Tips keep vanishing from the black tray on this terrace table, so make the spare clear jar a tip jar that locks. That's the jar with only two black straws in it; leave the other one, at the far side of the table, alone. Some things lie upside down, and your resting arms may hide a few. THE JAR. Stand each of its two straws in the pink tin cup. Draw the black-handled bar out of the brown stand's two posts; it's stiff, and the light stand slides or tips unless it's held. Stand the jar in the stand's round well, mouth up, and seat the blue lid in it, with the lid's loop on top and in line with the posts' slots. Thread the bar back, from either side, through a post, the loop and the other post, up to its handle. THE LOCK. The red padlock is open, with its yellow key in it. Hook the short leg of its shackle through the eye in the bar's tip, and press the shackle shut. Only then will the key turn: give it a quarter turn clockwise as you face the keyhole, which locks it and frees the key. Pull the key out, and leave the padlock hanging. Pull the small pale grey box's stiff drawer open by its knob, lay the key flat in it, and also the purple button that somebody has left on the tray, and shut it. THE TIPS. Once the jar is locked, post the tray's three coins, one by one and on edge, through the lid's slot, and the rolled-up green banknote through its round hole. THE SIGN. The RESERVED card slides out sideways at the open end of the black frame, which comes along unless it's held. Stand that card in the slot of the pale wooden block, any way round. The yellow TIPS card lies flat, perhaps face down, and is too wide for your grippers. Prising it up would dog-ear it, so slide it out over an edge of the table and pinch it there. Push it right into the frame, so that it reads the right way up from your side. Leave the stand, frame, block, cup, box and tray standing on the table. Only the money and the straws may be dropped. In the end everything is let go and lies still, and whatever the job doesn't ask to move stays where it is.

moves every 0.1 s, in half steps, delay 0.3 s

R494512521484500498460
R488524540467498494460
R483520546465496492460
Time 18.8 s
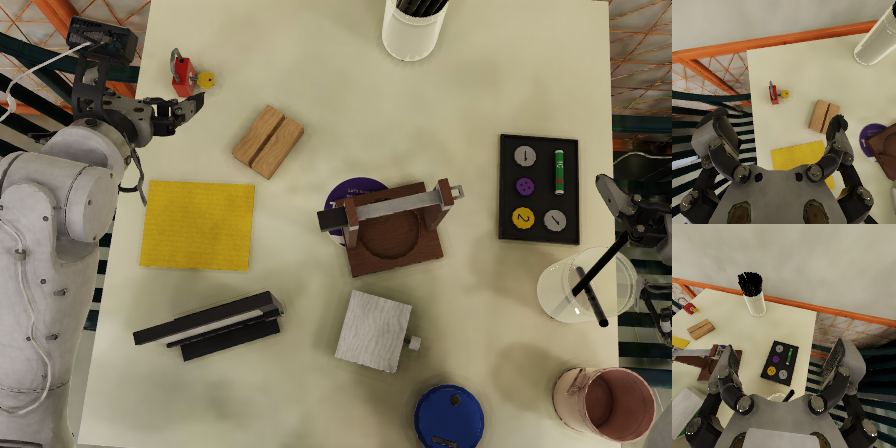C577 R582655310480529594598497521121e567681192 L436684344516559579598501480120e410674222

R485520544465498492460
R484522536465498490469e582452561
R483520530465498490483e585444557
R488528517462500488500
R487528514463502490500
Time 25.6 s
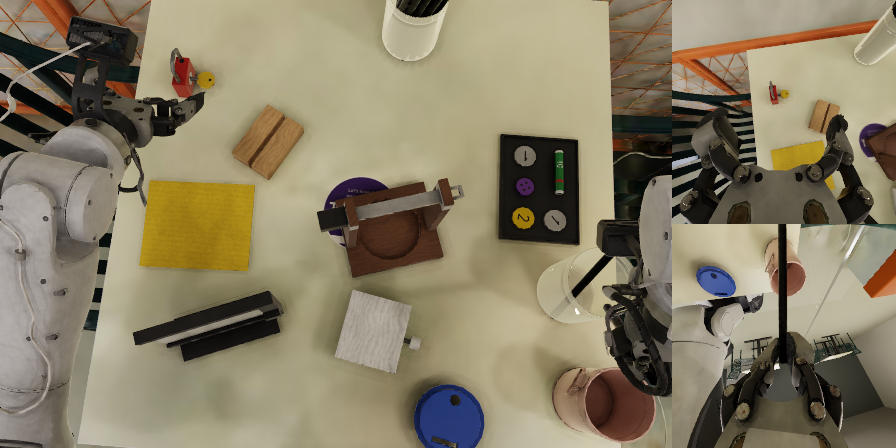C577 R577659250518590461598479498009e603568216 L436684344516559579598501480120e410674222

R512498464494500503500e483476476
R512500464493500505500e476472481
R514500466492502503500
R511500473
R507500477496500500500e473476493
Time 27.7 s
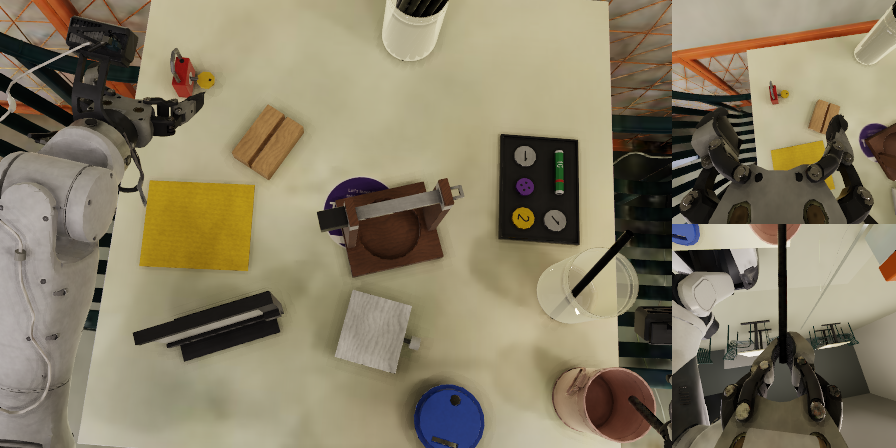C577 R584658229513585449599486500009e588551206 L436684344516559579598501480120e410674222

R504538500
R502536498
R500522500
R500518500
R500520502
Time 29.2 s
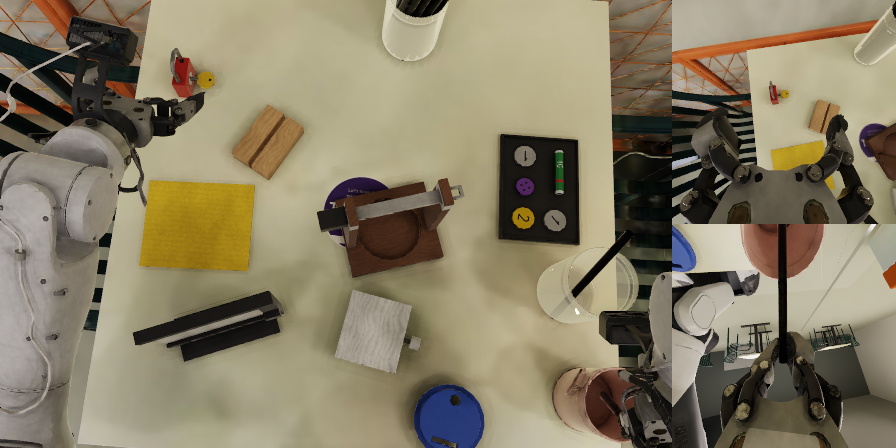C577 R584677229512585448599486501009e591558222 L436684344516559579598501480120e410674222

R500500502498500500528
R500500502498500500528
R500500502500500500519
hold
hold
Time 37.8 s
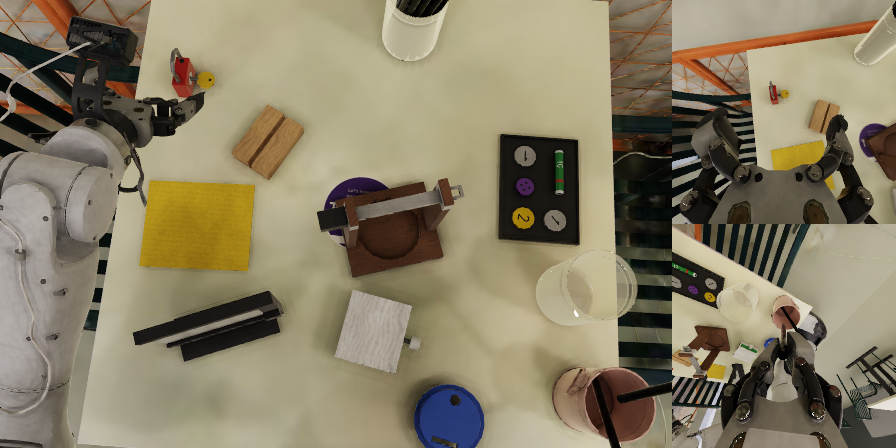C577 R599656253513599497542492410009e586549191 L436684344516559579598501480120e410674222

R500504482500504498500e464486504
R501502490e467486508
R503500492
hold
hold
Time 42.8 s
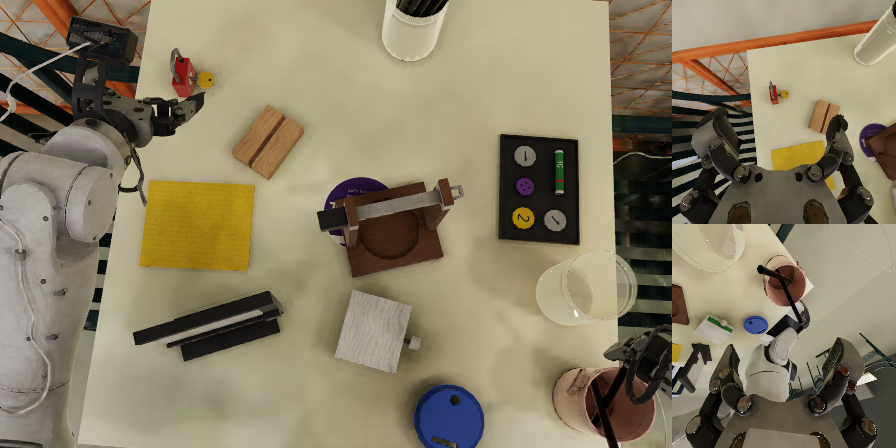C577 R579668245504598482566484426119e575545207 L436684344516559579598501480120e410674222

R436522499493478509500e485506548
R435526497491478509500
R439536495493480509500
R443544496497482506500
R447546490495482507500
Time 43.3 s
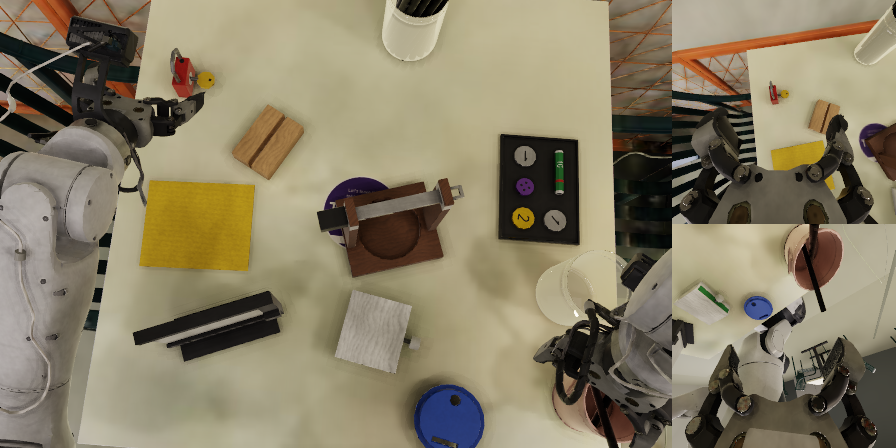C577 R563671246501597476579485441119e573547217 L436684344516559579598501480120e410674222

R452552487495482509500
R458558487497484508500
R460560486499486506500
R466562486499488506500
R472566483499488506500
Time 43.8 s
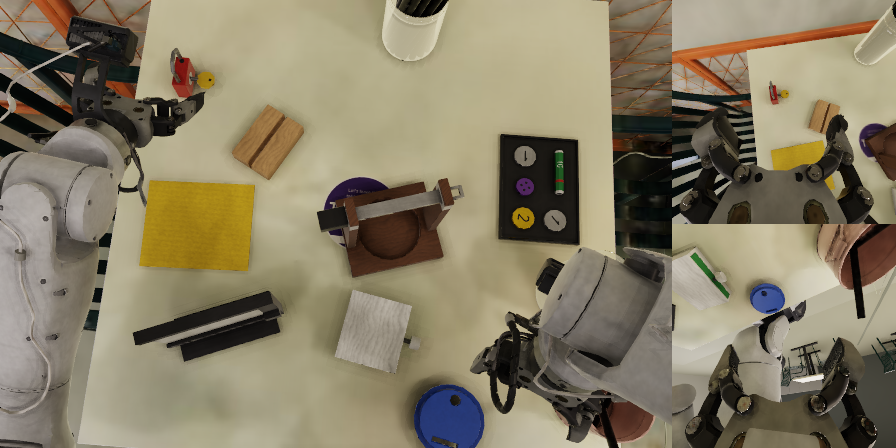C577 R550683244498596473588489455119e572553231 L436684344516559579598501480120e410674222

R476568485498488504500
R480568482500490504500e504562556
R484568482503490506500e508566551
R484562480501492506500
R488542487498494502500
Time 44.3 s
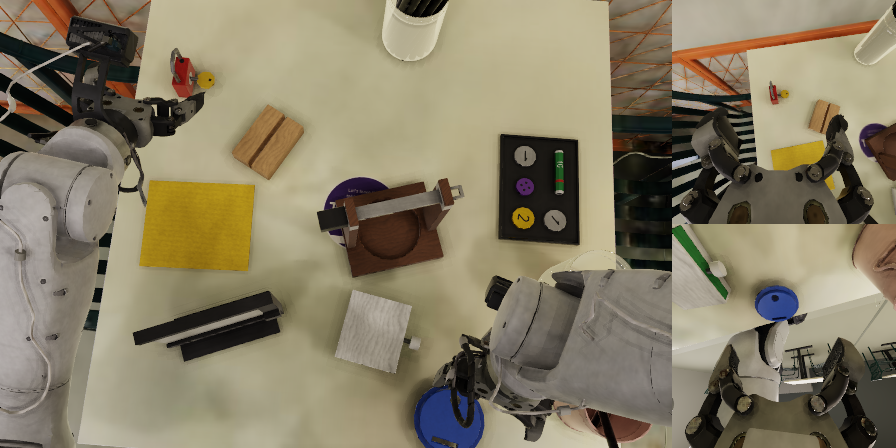C577 R543698241495596473593494463119e570563246 L436684344516559579598501480120e410674222

R491534491500494502500
R491534495502496502500
R493530491500496502500
R493526493
R495520494502496502500
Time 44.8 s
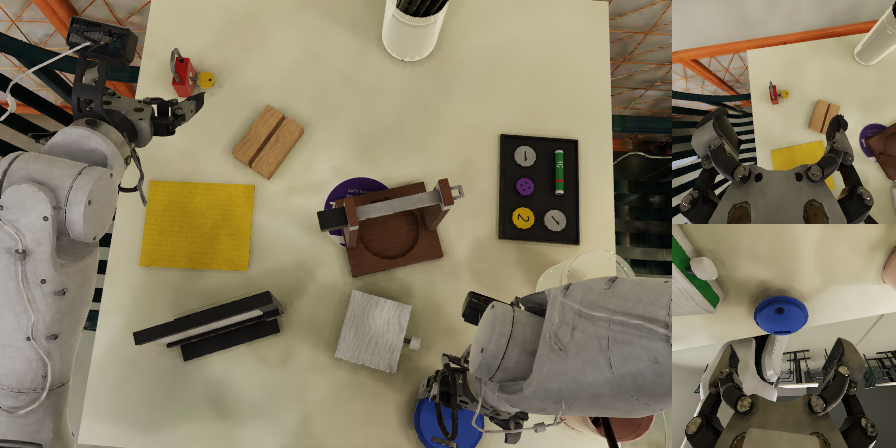C577 R539711238494596474595498469119e571576255 L436684344516559579598501480120e410674222

R496516496
R498514496
R498516498
R496516500500496502500
R496514500e507518505
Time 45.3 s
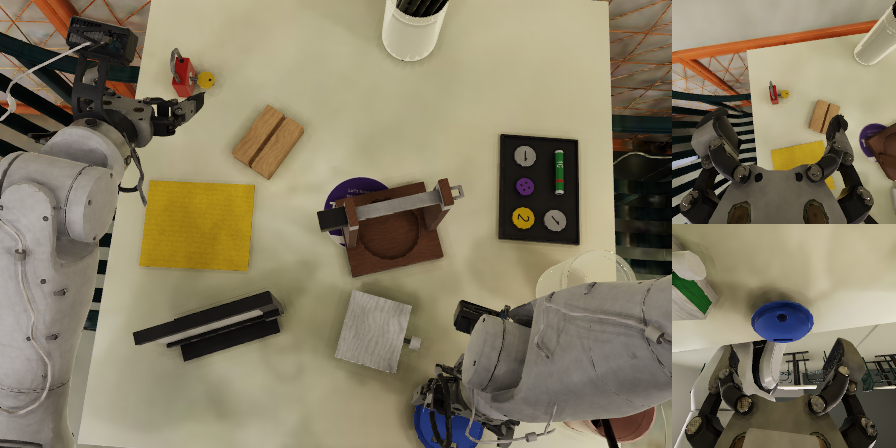C577 R538717236493597475596499471119e570582259 L436684344516559579598501480120e410674222

R498508500e506510501
hold
hold
hold
hold
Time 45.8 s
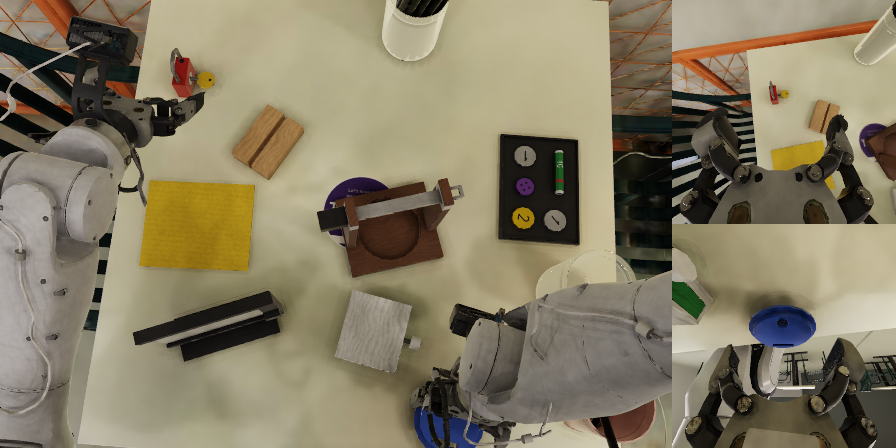C577 R538720235493596475596500472119e570586260 L436684344516559579598501480120e410674222

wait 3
R500514496
R497530490
R496536486
R496536484500500500500
R498536486
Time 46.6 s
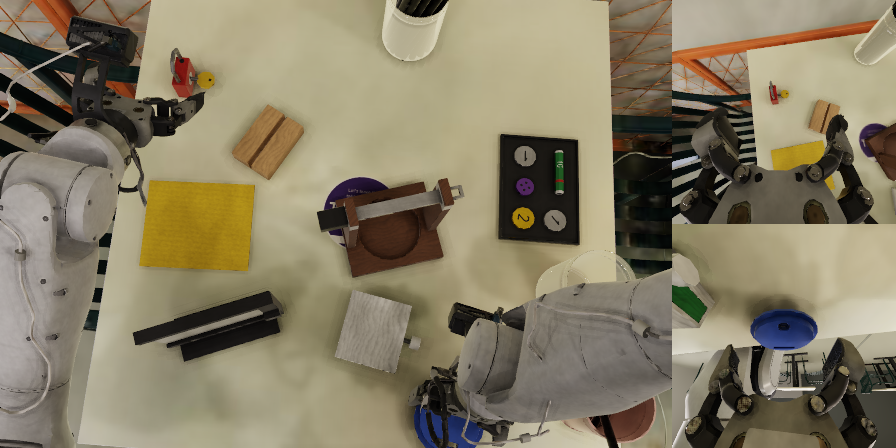C577 R537722236493597475596500472119e570588261 L436684344516559579598501480120e410674222

R498536484
R499522490500500498460
R501508494500500498460
R500502498500500500460
R500502498500500500460
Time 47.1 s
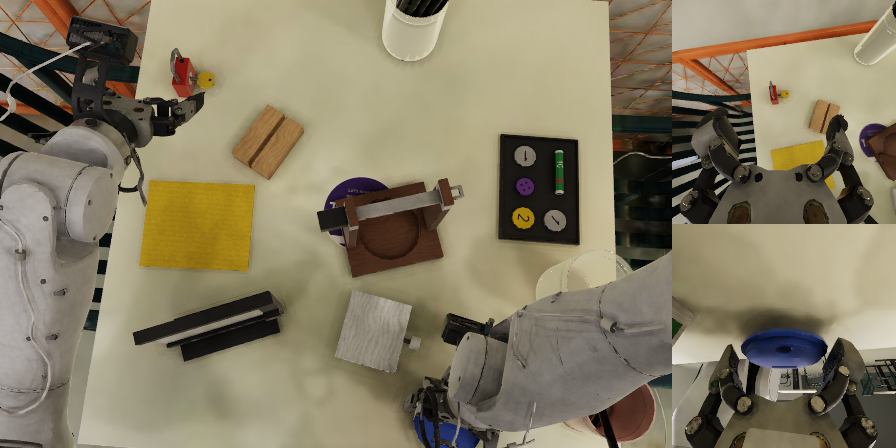C577 R537730233492597476596501472119e569596264 L436684344516559579598501480120e410674222

R500500498500500500460
R500470498
R500442498
R500446502e524450479
R497456529512496503490e524454477
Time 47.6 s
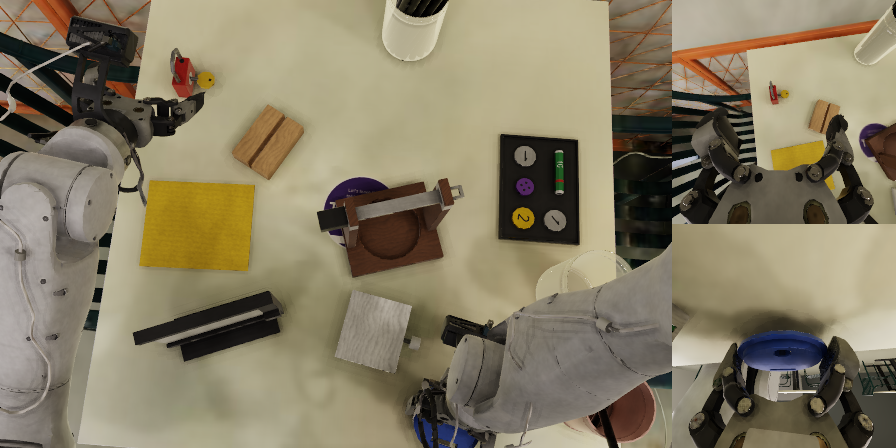C577 R537730232493597476596500472110e568596264 L436684344516559579598501480120e410674222

R492456549523492505490
R493466543519494504490
R493472545517494504490
R491472557523492503490
R490468568525492503490
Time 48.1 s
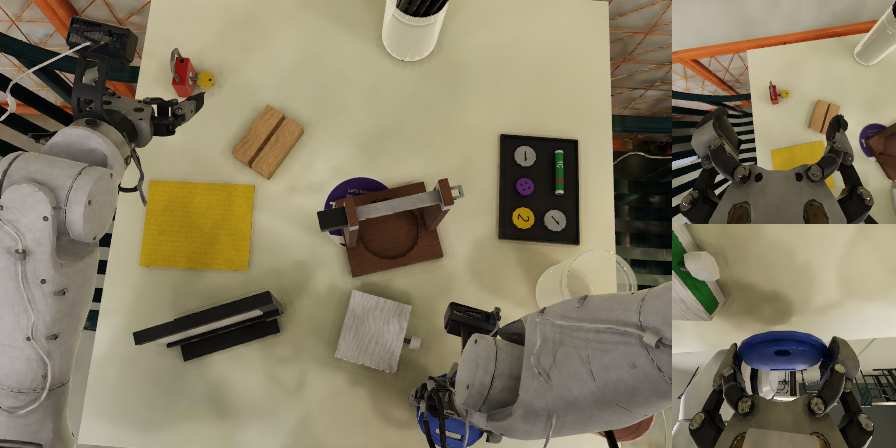C577 R536719238492599485597504476110e572585259 L436684344516559579598501480120e410674222

R489468566525492505490
R490468568525492505490e516476480
R489468566525492503490
R493478541514496502490
R493476541514496502490
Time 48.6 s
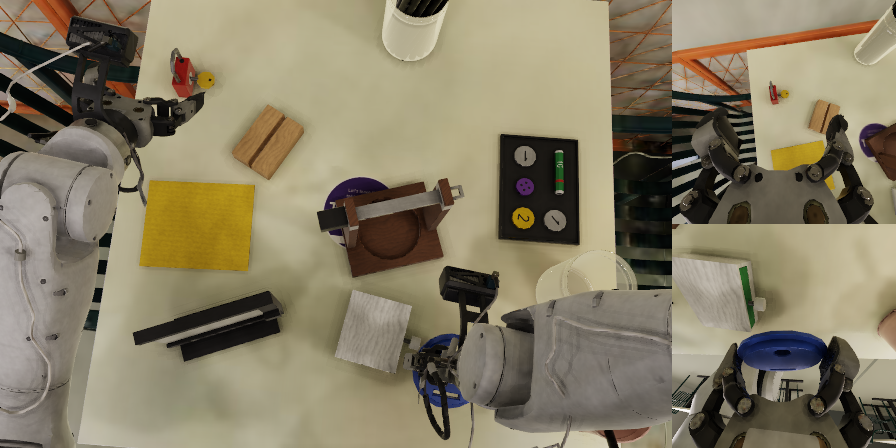C577 R534712253489599504598511485110e572577255 L436684344516559579598501480120e410674222

R490470555521494504490
R488464568527492503490
R493478541516496502490
R492476539516496502490e513492488 L518498496493506495460
R492466553523494503490e516490484 L536496494487514489460
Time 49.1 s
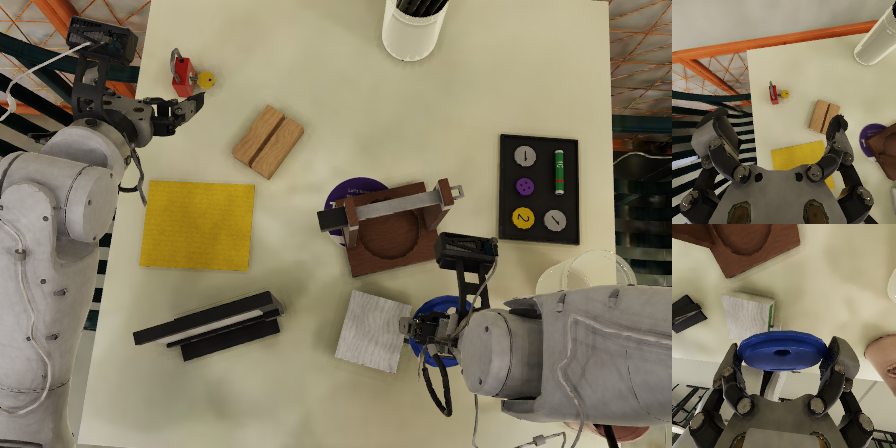C577 R532705267486597521599516493110e574572252 L436684344516559579598501480120e410673222

R489458560525494503490 L540490495486516487460
R489458558525494503490 L538490496486514487470
R487456560527492505490 L541490493486514485482
R490458553525494503490 L540490493486514487493
R494456551527494503490 L539488491484514488500
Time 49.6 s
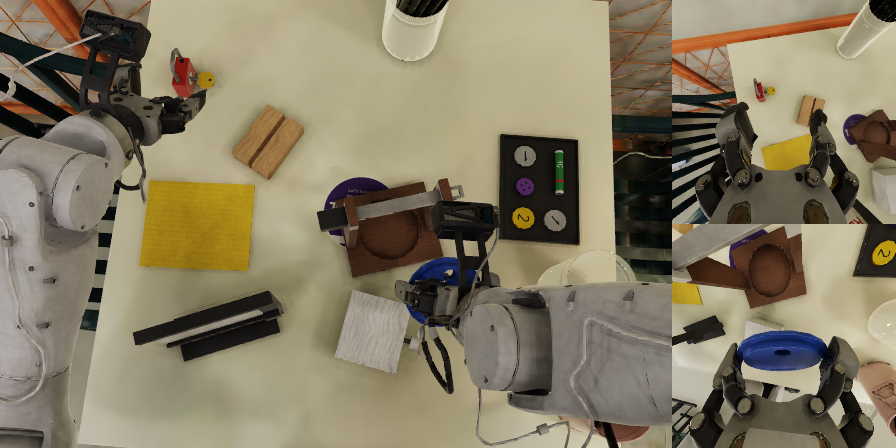C577 R529698280483591538598518501110e576569249 L443684342528565571595491471073e411672226

R490452555530492503490e517496488 L543486489484516486500e488482534
R493460543523494503490e517500490 L535488492488514487500e479482527
R488458540525494505490 L535492486485516490500
R485448548533492506490 L548488480480520484500
R491466527523496503490 L535486490487512489500
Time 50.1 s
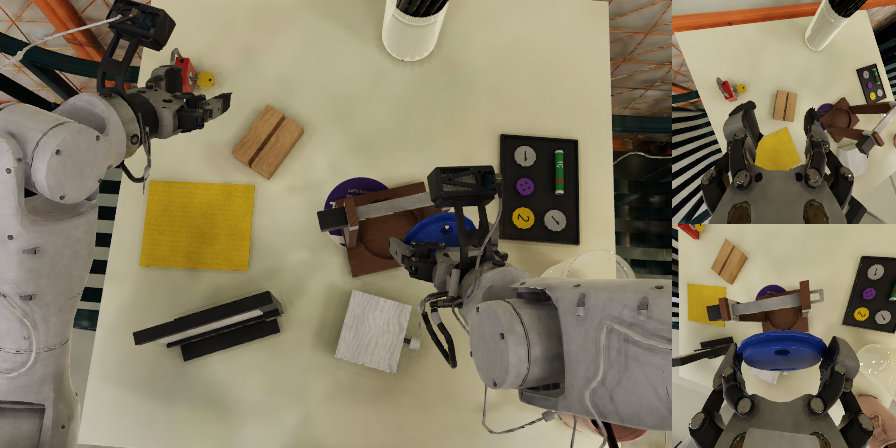C577 R526687294477579557597519513110e577567246 L454681339545569557588475460061e412670233

R489472523523496503490 L533486488487512489500e473476527
R479466531531490506490 L548484478480518484500e468470534
R475466531533488508490 L548484476478522484500
R477472527533490506490 L553480472476522483500
R476478521535490508490e507544529 L555476472476520483500e500472536
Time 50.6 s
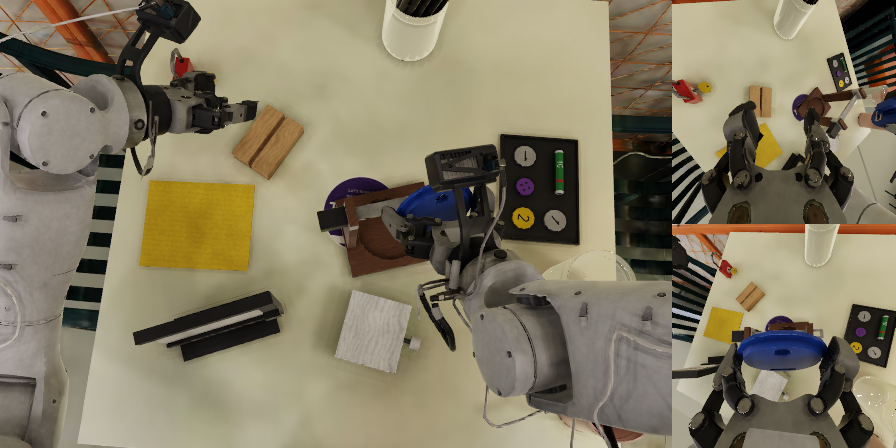C577 R522676304469561573595519524110e579568246 L465678334561569539578457453061e410666240

R476484517535490508490e510554531 L555474472478520482500e492468535
R477488513533490508490 L549480470478520484500
R477488511533488508490 L551480468476522483500
R480494504533488508490 L552476466476522483500e490462535
R482500502533488508490 L548476466476520485500
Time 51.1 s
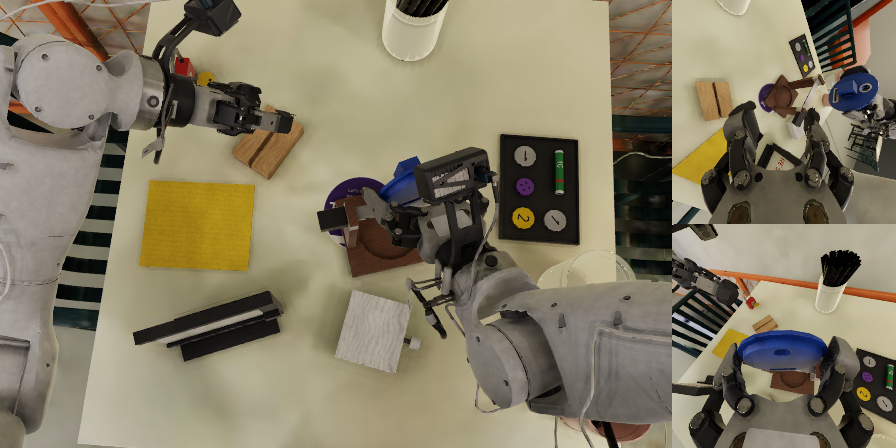C577 R515668310457531585590515540110e579578252 L479673326577563511559436451061e409659249

R483504496529490507490e522578518 L543480469479518488500
R489506493525492505490e535574506 L539482471481516488500
R496504496519494506490 L532486478485512490500
R498504498510498503490 L517496488491506495500
R496502496510498503490e529538491 L515494488494506497500e491480513
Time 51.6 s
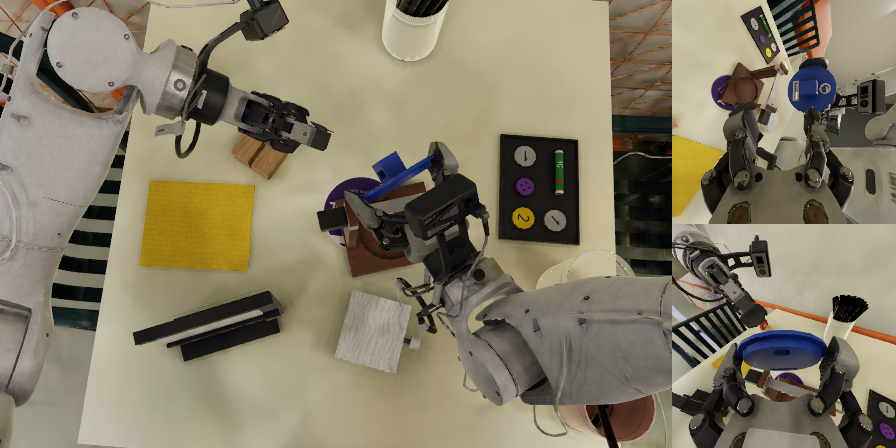C577 R510665311446504584584508553110e579591259 L491667318586550486540419457061e409652256

R493500495512496503490e537544488 L517490486493508495500e492476515
R502502500508498503490 L511496491494506499500
R500500498506498503490 L509498493494504499500
R498498498508498503490e525532487 L511494491496506496500
R496500498508498501490e532538482 L513494490495506494500e491480511
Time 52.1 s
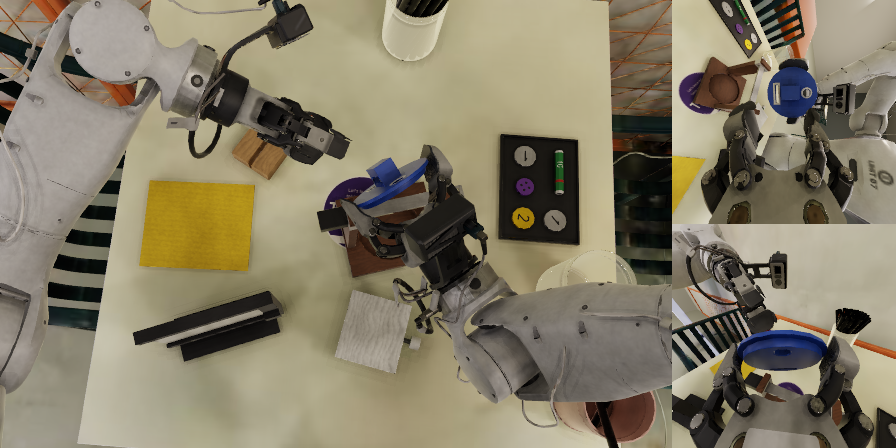C577 R508665310443490581581503558110e586604258 L497663313587541474531412463061e409647259

R502502502506500501490 L513494492496504496500e487474514
R500500498506498501490 L506502495496504500500
Re518522486 L504498496
Re520520486
R506500503 Le491488505
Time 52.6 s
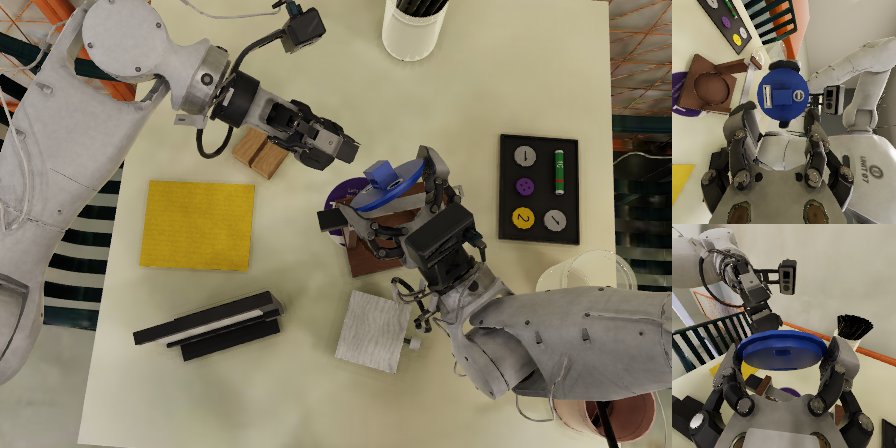C577 R507665309441483579580500560110e590610256 L500662311587537468526410466061e409644261

Le491488505
L498504502
hold
hold
hold
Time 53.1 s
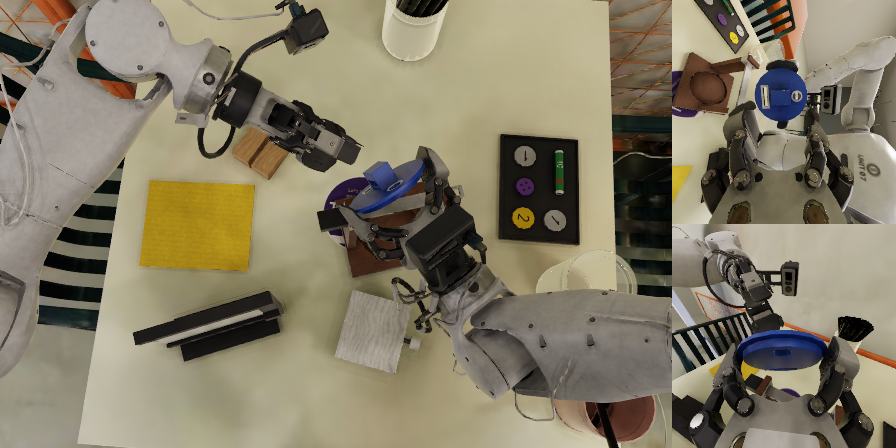C577 R507665309440483578580500561110e592612254 L500662310587536467525409466061e408643262

hold
L513504494
L527510489500498500500
L532514484
L526514485e494492503
L523512489498498500500e491486505
L507510495
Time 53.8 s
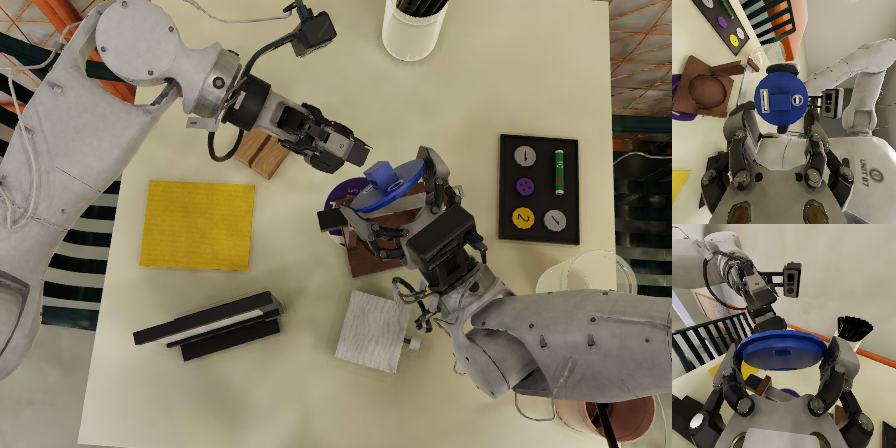C577 R507665309440483578580500560110e592612254 L503663310588536468525409466061e409643262

L507506493
L509504495
L513506494
L513508492e496490504
L513508492e494488505
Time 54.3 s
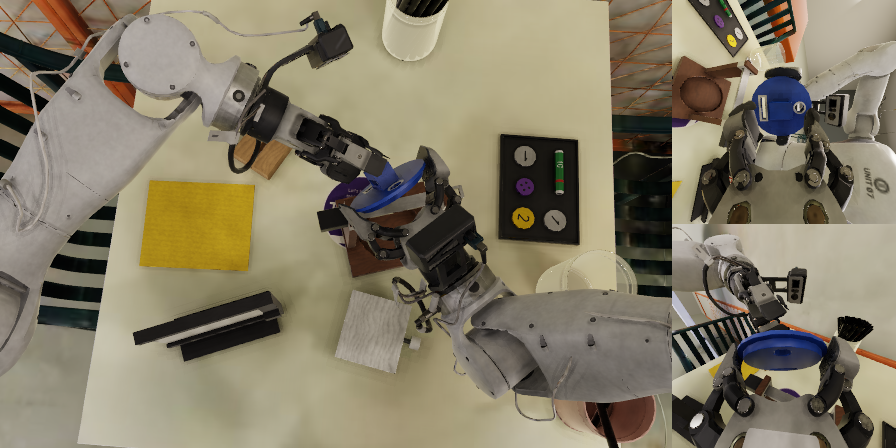C577 R507665309441483578580500560110e592612254 L508665308588536469526409467061e408642263

L506508495
L502502498502500502460
L500500500502500500460
L498500500500500500460
L500500500500500500467
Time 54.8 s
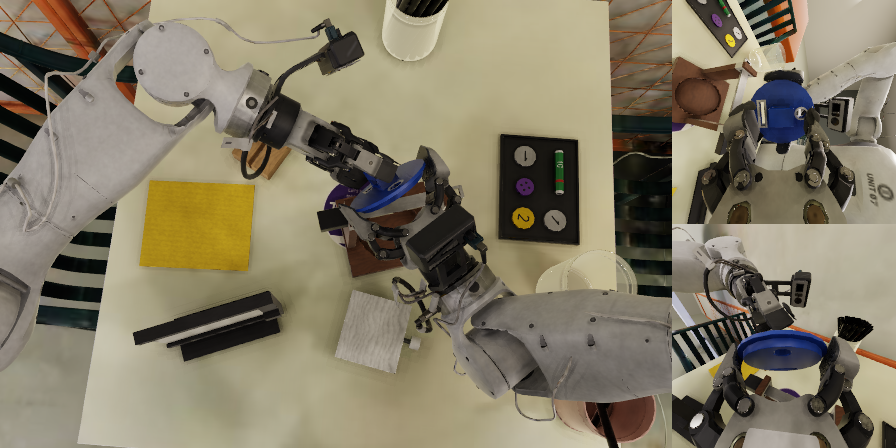C577 R507665309441483578580500560110e592612254 L511666307588536469526409467055e408641263

L500500500500500500467
L498500500500500500467
L498500500
L500500498
hold
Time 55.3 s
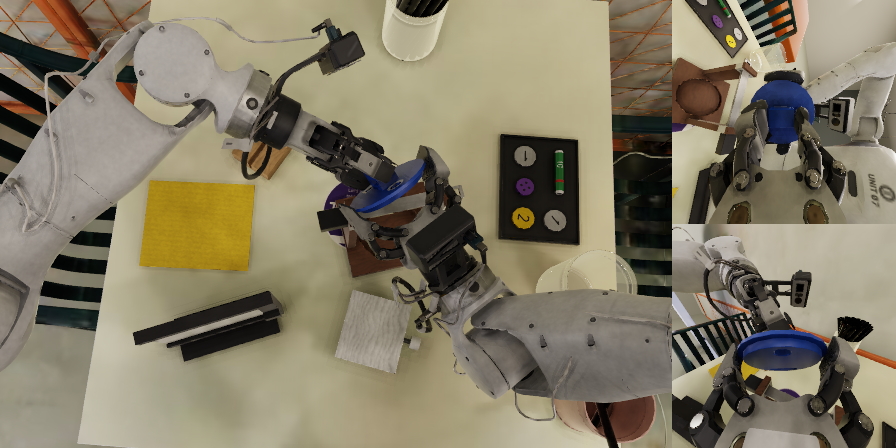C577 R507665309440482578580500560110e592612254 L511666307588537469526409467034e408641263

hold
R500500500500500500514
R500500500500500500511
R500500500500500500509
hold
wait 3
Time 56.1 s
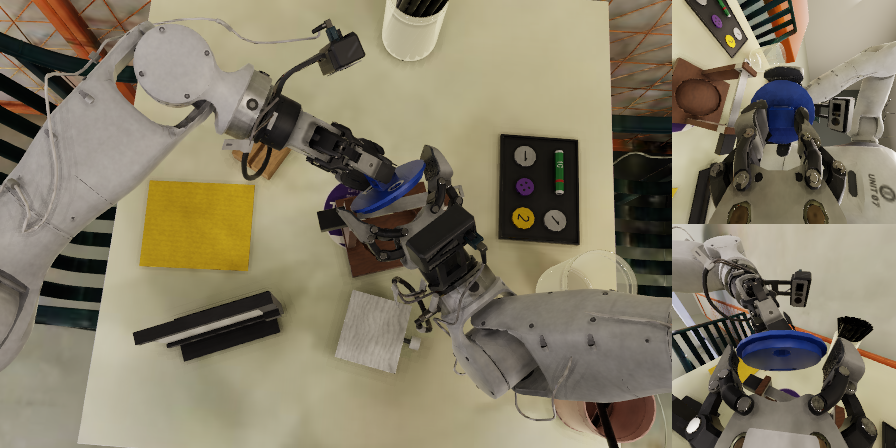C577 R507665309441482578580500560119e592612254 L511666306588537469526409467034e408641263

R516504478
R531510458
R539514451494502499500e551514456
R539514455490504497500e556510447
R547512474481510492500
R551512488472512487500 Le493486507
R560504511475512489500 Le493482507
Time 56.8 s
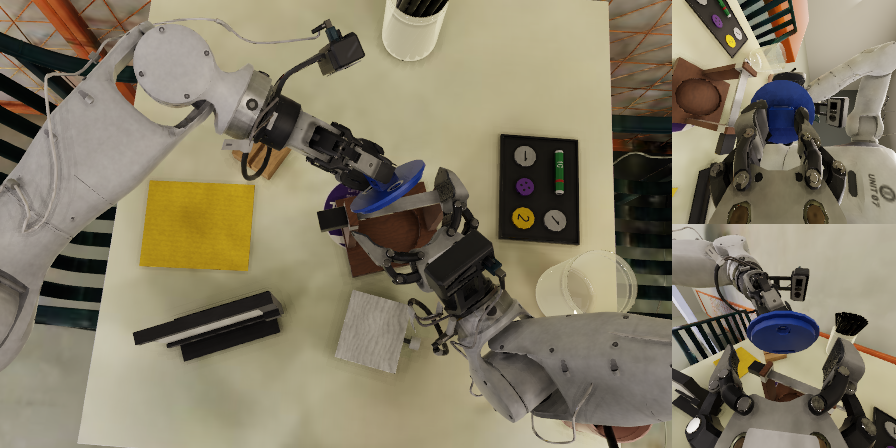C577 R513667301440484579580500560119e598612249 L511666306588537469526409467034e408641263

R563504525477512491500
R556502528483510492500e531468452
R552496530487510493500e529476452 L514506482508508503490
R559496538487512495500 L530516464517514504490
R559494540487510495500 L537518453519518504490
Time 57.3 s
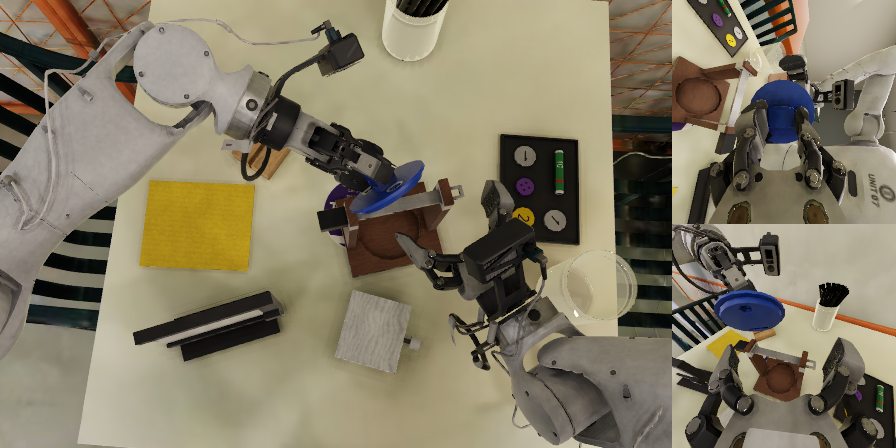C577 R526671302448508585585505552119e607603238 L510667306588537469526409467034e407639264

R561490543487510493500 L537520453519520504490
R562486545489512493500 L535522456519520506490
R560476547493512495500e514484464 L536522449517520506490
R555474544492510497500e514486460 L537522453519520504490
R559472543490510497500 L536522464521518504490
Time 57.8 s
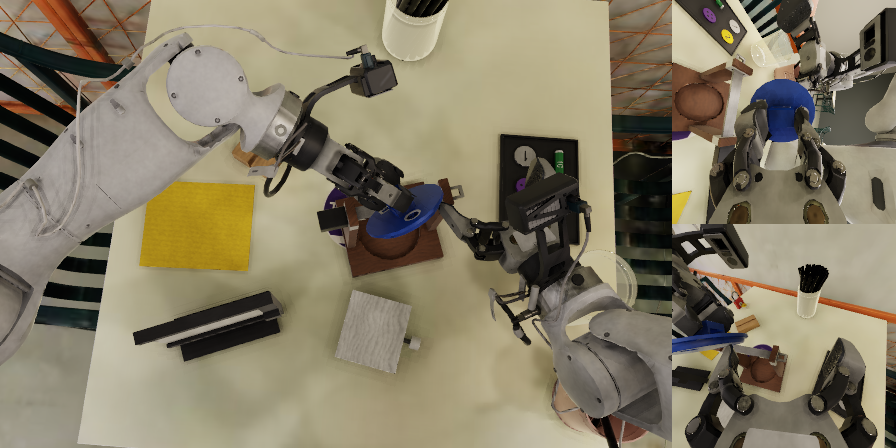C577 R541672311456523587590507543120e612596228 L517671299582545465525416451035e410639265

R557470542492510497500 L534522466519516504490
R559468538492510497500 L535524468521516504490
R560466535490510497500 L533526472523516503490
R560464535492510497500 L533524472521516504490
R560462531494510497500e506494469 L531524474521516506490
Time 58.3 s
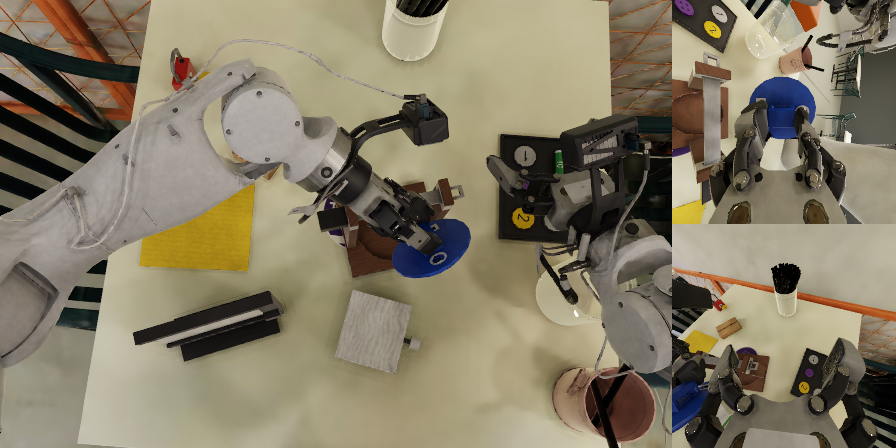C577 R555666321465533587593508535120e614591220 L525677289574555461520427434034e416638267

R562462527492510497500e508496469 L531526476521516506490
R557458526492510499500 L531524476521516504490
R534472516498506498500 L533532476525518505490
R513490507 L537538476531520506490
L541542475533522504490
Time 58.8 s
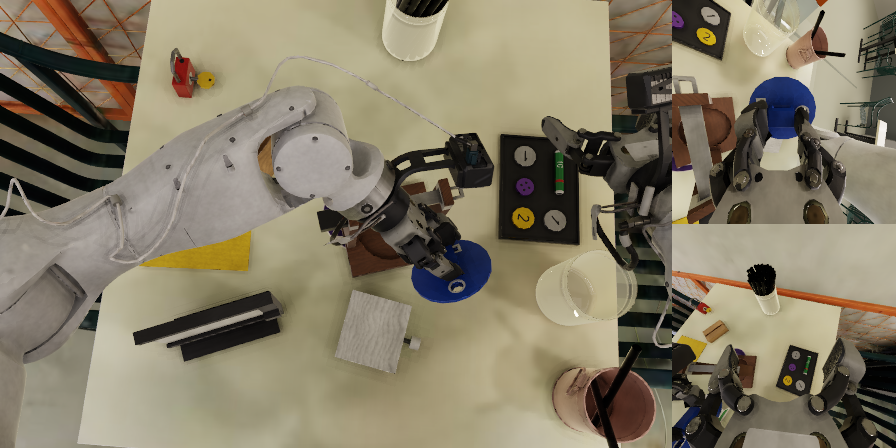C577 R568660327472542586596509527120e615588214 L532683284567564463513441421034e422637268

L540542477533522504490
L539548485531522506490
L538552494533522504490
L534558502533522504490
L531560505531522505490
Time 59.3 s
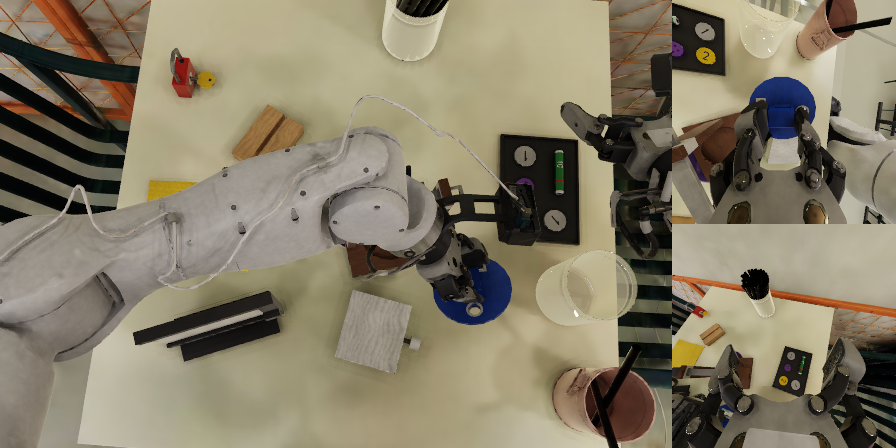C577 R573656329475543587597509524120e615587213 L542694278557577472499467405034e433636268

L527562509531522505490
L523564511529522505490
L513540507517514504490
L504538500504504504490
L500542502
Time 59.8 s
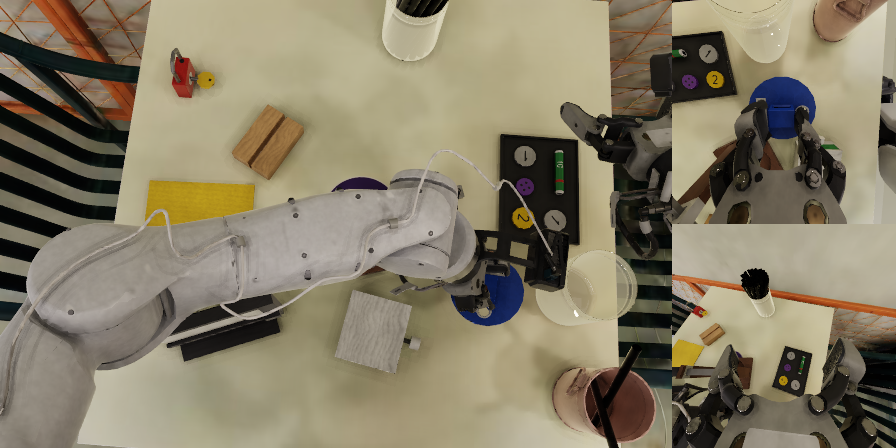C577 R573656329475543587597508524120e615587213 L550707279551585485482493402034e444636267

L498546498e510528483
L500536498e508526483
L504528496
L504520498
L500518500
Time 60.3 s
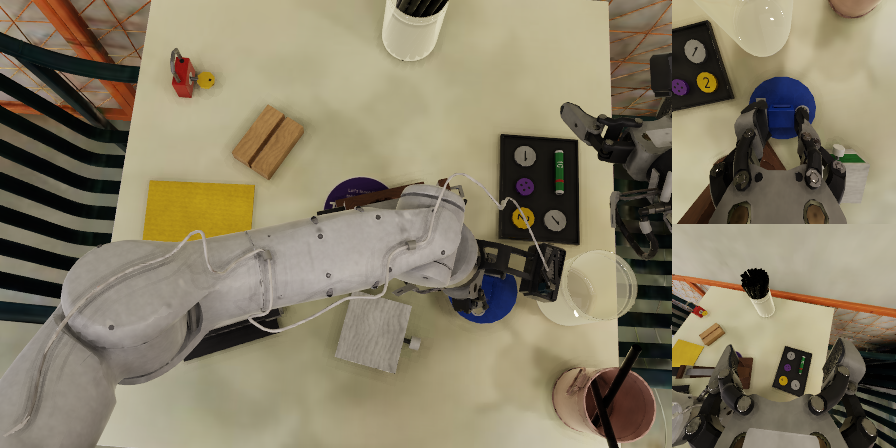C577 R573656329475543587597508524120e615587213 L551719281548587488476500403034e450639264

L500514498
L500514498
L502514498
L500516500
L500514500
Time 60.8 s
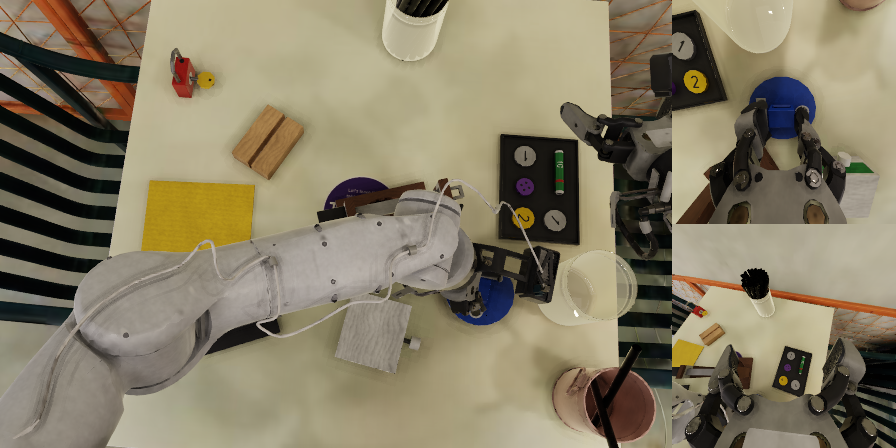C577 R573656329475543587597508524120e615587213 L551723280548587488476500403034e451642262

L500510498
L496508498
L496508498
L496508498
L496508498
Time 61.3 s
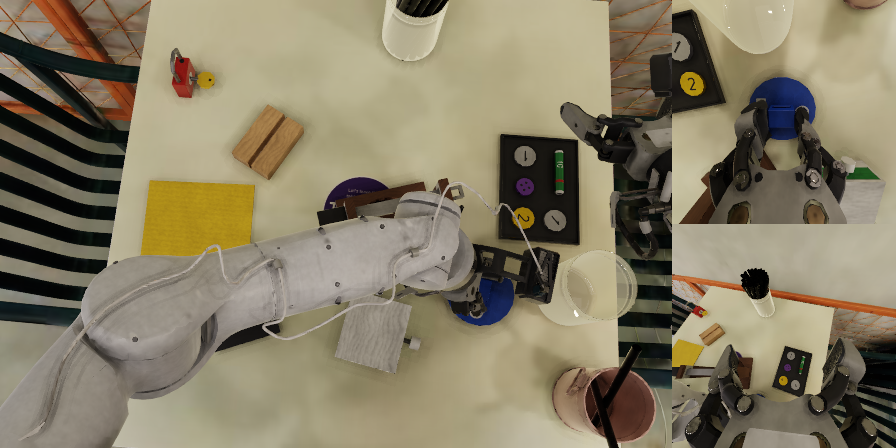C577 R573656329475543587597508524120e615587213 L552725280549586488476500403034e453642261

L496508498
L496508498
L496506498
L496506498
L496506498
L496506498
L496506498
L496506498
R483514496500484496460 L496506498500500502520
R467530492501468492460 L496506498500500502520
R466538488501464490460 L496478500500500500517
R468538486499464488472 L500442504500500498505
R473530489499468490484 L484432500500502496500
R477524491501472492493e496510519 L463438494499504494500
R481522490501476494500e498512516 L451450494499504494500
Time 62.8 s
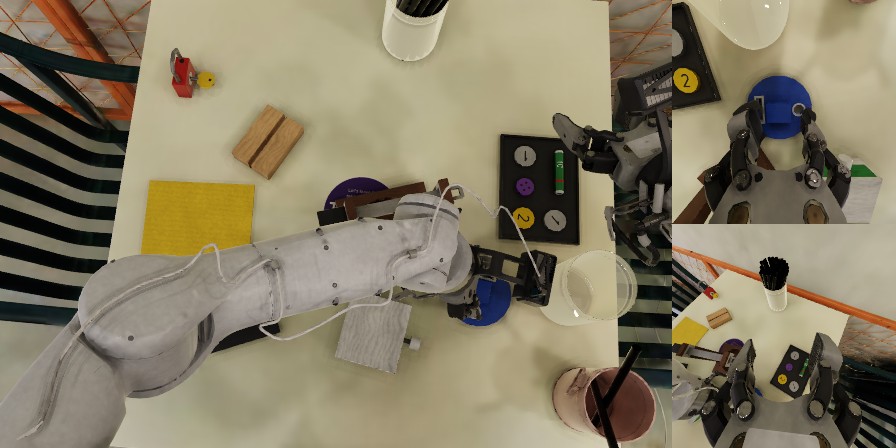C577 R567661328461544581591504542077e614587216 L551725280547587487476499403052e452642261

R481518490499478494500 L457444493499504492500e425498515
R481518490499476494500 L459438493499504492500e429496510
R479516492499476494500 L459438493499504490500
R481520490499476492500 L466434500499504490500
R479518488499474492500 L473428509501504492500
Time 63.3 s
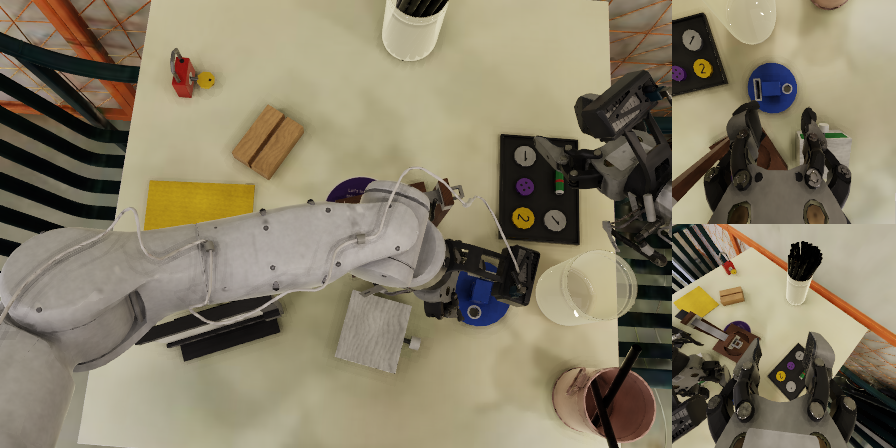C577 R560668324443548567575497566060e612587222 L541711278550585485473499404053e435639267

R481518490499476494500 L477424513503504492500
R481516492499476494500e492512521 L484424518503504490500
R481516488499474494500e492512521 L491424527503504490500
R481514490499476494500 L495424531503504492500
R481516490497476492500 L492428535503504492500
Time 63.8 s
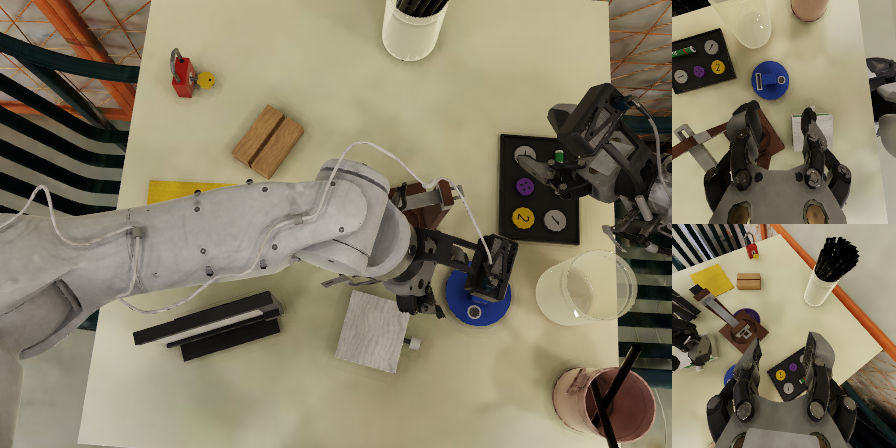C577 R554672321432552552557494582060e609587229 L532695278555581482470500405053e422635269

R479514490497474492500 L488430540503504490500e484482504
R479514492497476494500 L487432542503504490500e484484504
R481514490497476494500 L471448544499504490500
R481516488497474494500 L455462545497504490500
R479514490499476494500 L447472548497502490500
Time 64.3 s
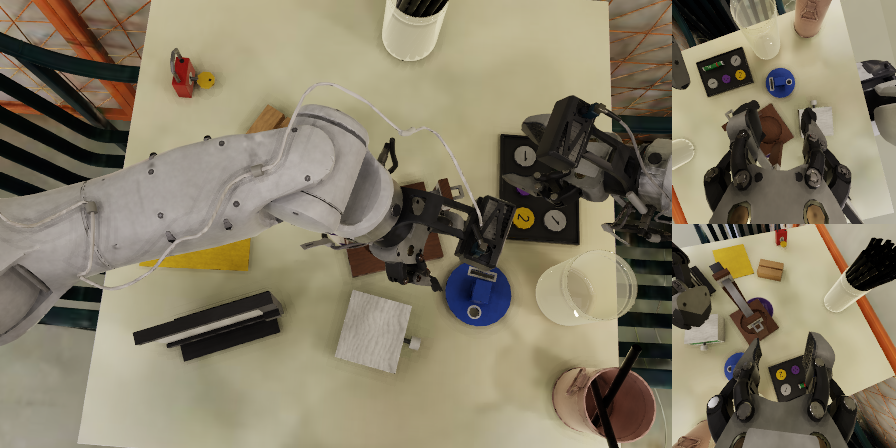C577 R549676317426558533536493593060e605589236 L529679285560577481466503406053e417630270

R479514492497476492500 L445484547497500488500
R479512490497474492500 L443496545495496489500
R479512492497476494500 L441506543495496491500
R479514490497476494500 L442510541495494491500e462500486
R477514491497474492500 L442518541495492491500e460488488
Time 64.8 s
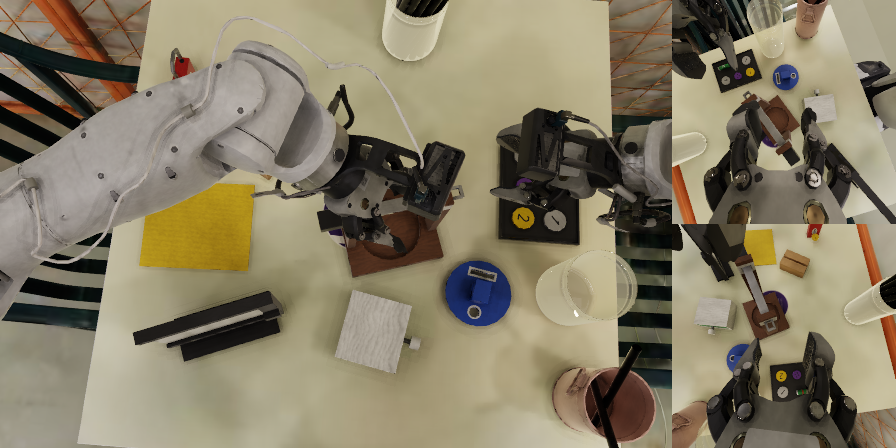C577 R545680314424562516516494599060e600590242 L519672294565572476462504407053e409628270

R477512491497476492500 L440524537497492492500
R477512491497476492500e454498536 L438526535497492494500
R477514491495476493500e448498538 L437526533497492494500
R481514490497476492500 L441526533498492496500
R489510493498486496500 L462516520498494498500
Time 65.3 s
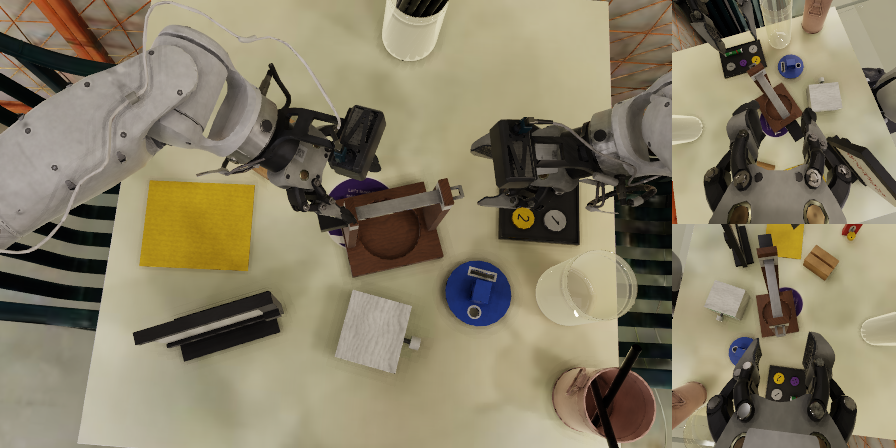C577 R539683311427568495491497600060e593593250 L503677304574563477468502405053e399626266

R494504499 L468510516500496498500
Re471484511 L472506515500496496500
Re467480512 L468508518498496498500
R506500501 L475506513e498478504
R504498502 L479504512500498498500
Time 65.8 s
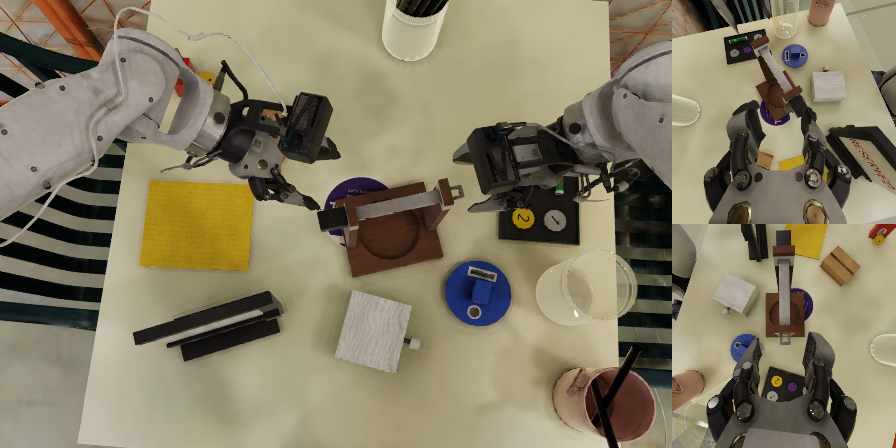C577 R536686309430570484478500598060e585593256 L492682309577560479473501404053e394620265

R500498502 L485502510
Re477488507 L487502508
Re471486509 L489502505500498500500
L487500508500498498500e503480506
L489500509e505476507
